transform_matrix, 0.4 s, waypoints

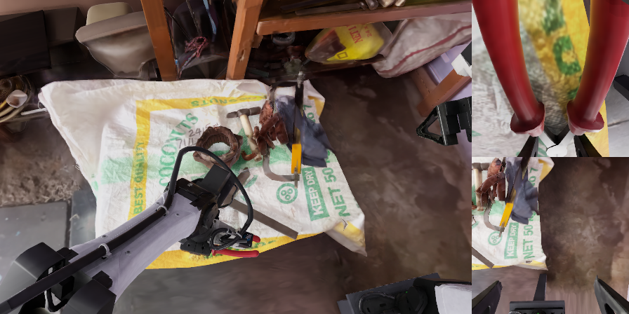R 270 -357 306, 45 0 -89, -2 -100 0, 92. L 239 105 15, -1 3 -100, -92 38 2, 36. Camera 73 58 679, 49 -10 -87, -20 -98 0
right matrix: 0.894 -0.018 0.448 0.270 -0.017 -1.000 -0.005 -0.357 0.448 -0.003 -0.894 0.306; gripper: 0.092
left matrix: -0.381 -0.925 -0.014 0.239 -0.924 0.380 0.027 0.105 -0.019 0.023 -1.000 0.015; gripper: 0.036

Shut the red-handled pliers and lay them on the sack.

left matrix: -0.381 -0.924 -0.015 0.240 -0.925 0.381 0.020 0.104 -0.012 0.022 -1.000 0.041; gripper: 0.004
